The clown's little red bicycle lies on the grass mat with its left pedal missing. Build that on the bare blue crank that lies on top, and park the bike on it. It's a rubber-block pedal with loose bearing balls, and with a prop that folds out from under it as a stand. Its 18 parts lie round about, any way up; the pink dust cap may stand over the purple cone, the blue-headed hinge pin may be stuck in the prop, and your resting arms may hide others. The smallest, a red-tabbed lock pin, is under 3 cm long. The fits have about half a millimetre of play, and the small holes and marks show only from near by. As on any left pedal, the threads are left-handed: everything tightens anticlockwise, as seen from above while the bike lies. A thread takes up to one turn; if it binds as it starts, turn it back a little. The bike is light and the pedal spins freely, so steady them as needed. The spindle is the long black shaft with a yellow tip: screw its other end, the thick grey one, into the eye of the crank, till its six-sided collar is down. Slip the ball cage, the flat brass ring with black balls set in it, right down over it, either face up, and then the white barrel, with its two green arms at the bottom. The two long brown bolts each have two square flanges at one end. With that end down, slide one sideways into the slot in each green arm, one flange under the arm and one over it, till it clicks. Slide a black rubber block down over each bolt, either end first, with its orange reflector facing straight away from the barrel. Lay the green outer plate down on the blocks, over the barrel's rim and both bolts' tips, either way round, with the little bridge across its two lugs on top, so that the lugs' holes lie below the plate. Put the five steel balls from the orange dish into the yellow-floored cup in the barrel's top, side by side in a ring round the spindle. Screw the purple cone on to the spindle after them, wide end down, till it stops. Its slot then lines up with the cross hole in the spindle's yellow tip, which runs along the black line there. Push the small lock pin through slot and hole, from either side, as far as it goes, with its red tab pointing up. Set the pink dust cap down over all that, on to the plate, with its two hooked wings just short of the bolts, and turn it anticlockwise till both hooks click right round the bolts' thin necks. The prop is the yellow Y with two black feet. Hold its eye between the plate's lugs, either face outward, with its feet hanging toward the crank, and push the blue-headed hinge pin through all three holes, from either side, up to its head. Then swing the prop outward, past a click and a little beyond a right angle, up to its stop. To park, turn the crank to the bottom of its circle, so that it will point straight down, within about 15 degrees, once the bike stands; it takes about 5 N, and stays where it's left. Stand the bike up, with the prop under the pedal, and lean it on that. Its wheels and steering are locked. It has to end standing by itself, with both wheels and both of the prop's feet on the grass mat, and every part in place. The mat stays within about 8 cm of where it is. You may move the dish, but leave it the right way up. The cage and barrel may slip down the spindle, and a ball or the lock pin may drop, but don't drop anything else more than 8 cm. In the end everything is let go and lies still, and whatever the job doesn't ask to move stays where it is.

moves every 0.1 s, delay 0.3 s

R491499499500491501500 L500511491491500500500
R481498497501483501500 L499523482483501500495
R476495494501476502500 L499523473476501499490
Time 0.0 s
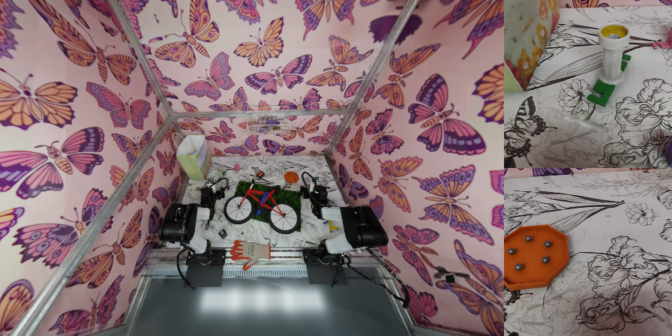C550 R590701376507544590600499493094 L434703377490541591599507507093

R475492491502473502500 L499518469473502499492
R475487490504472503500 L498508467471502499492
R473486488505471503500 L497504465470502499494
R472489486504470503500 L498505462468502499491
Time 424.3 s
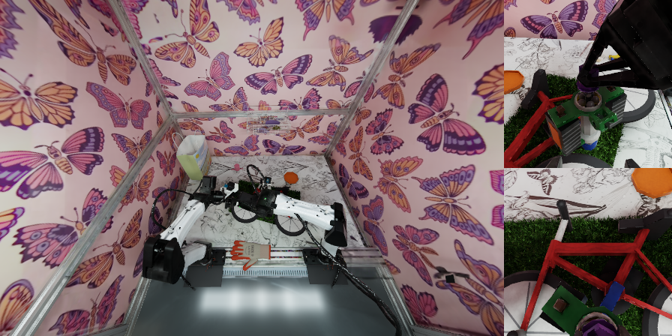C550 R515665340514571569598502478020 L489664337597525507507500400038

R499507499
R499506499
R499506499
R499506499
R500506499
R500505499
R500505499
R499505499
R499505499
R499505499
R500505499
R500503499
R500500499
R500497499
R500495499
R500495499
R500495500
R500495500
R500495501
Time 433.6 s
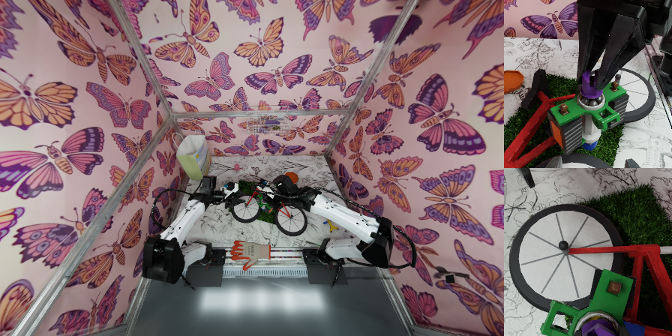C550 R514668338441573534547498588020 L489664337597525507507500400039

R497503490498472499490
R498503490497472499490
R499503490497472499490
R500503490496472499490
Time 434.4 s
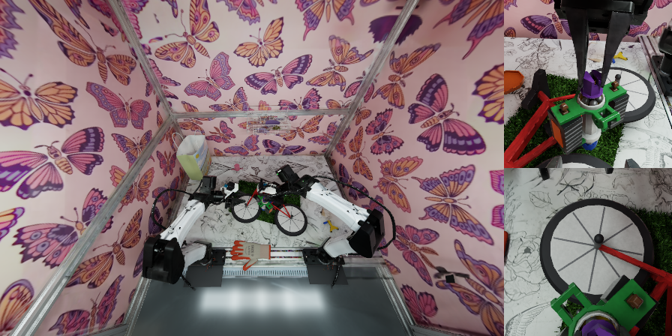C550 R514668338433574503501497600020 L489664337597525507507500400039

R504503489495473499490
R503502490495474499490
R503501492495474500490
R502501494495475500490
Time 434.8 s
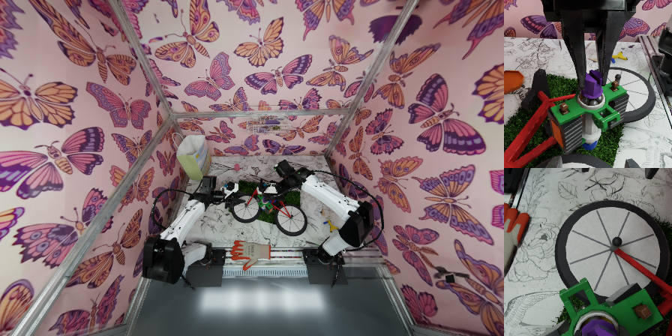C550 R514668337435575487477496597020 L489664337597525507507500400039

R501500496495475500490
R501500496496475501490
R500500497497475501490
R501500496497482502490
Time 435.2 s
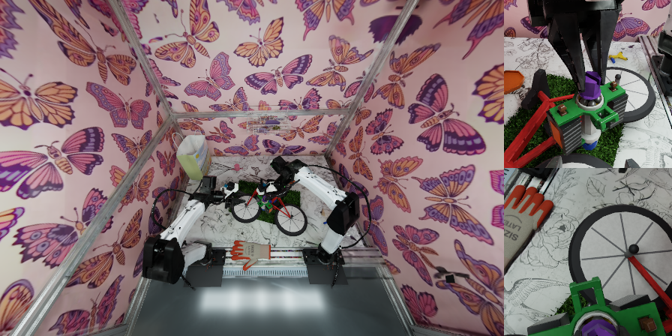C550 R514668338441575472454497589020 L489664337597525507507500400039

R501500496497489502490
R501500497497494502490
R499500499497497501490
R499500500496499501490
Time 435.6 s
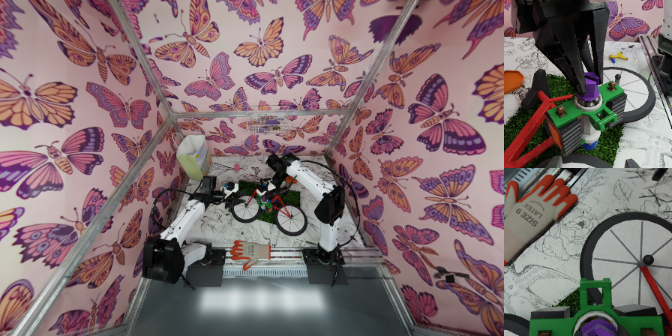C550 R513668338448575460438499578020 L489664337597525507507500400039

R499500499496500500490
R499500499496500500490
R499500499496500501490
R499500499497500501529
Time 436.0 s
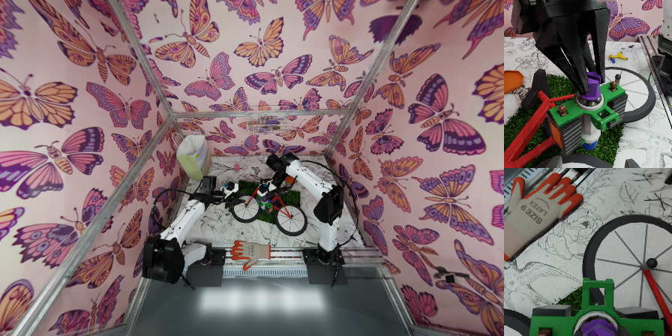C550 R514668337450575458434497575020 L489664337597525507507500400039

R499500499498500501529
R499500499500500500524
R498499500
hold
